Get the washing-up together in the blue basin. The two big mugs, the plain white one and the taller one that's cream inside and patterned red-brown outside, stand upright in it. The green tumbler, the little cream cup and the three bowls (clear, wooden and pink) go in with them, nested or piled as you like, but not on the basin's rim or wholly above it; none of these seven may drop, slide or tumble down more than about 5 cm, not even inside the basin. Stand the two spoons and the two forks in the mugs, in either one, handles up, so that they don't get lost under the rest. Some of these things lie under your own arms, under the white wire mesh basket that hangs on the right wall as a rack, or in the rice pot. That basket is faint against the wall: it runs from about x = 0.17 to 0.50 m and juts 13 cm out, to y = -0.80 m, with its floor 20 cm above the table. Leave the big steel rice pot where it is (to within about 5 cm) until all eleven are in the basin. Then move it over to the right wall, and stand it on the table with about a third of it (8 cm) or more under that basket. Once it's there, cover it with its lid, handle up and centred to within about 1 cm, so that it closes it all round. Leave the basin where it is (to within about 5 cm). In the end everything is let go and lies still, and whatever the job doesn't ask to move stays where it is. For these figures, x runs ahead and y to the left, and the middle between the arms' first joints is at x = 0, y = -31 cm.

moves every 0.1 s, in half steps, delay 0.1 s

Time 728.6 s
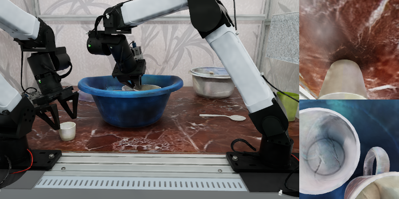C518 R492548431525582552595489472021 L442566390531595492527499596075

L505526497
L505520495
L504516497
L503514495
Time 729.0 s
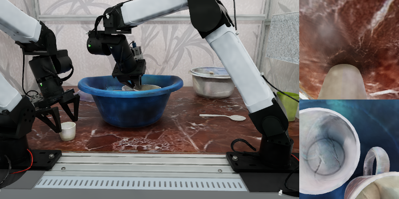C518 R492548431525582552595489472021 L443567390531595492527499596075

L501514494
L501514494
L501512494
L502506498
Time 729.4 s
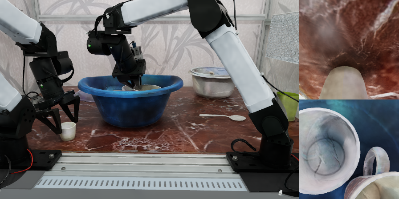C518 R492548431525582552595489472021 L443569390531595491526501597075

hold
hold
hold
hold
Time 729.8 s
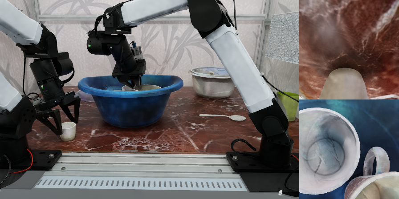C518 R492548431525582552595489472021 L443569390531595491525501597075

hold
L491478496498504500500
L484454493496506501500
L482436500498504500500
L482424510504502499500
L486446503
